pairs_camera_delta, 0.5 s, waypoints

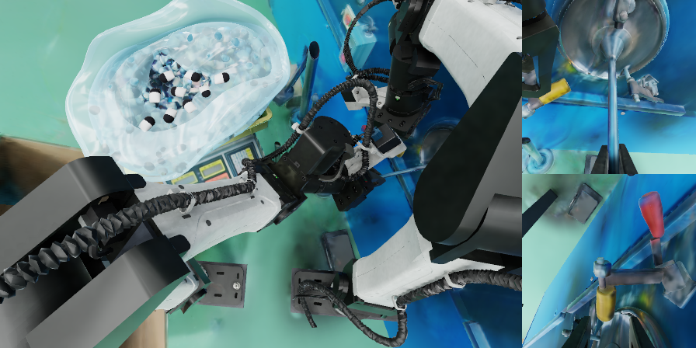R 265 -75 503, 29 49 82, 66 -73 21, 30. L 213 9 469, 92 4 40, 21 80 -56, 8. Camera 1071, -4 -32 -95

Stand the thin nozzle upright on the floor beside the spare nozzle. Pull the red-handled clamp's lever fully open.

R: position x=-1 y=+6 z=-6 rotation rx=+1.1 ry=+0.6 rz=+0.0 grip=+1 | L: rotation rx=+0.6 ry=-0.1 rz=-0.6 grip=-8
